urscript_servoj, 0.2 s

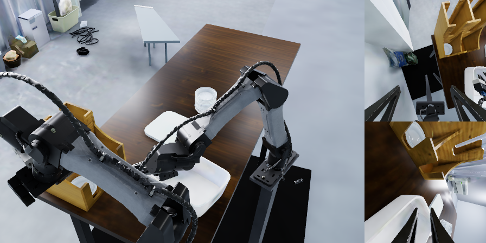R joints 68 109 78 -36 47 -11, 268 39 135, 78 -1 -63, 59 -34 73, 24. L joints 13 77 99 -84 7 10, 277 354 328, 49 0 -87, 1 -100 1, 93. Camera -280 537 939, 49 -58 -65, -77 -64 0
servoj([1.1947, 1.9101, 1.3686, -0.6310, 0.8143, -0.1981]) # right
rq_move(189) # right
servoj([0.2228, 1.3398, 1.7354, -1.4612, 0.1163, 0.1796]) # left
rq_move(0) # left

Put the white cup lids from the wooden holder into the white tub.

servoj([1.1992, 2.0156, 1.3983, -0.3725, 0.8995, -0.4340]) # right
rq_move(190) # right
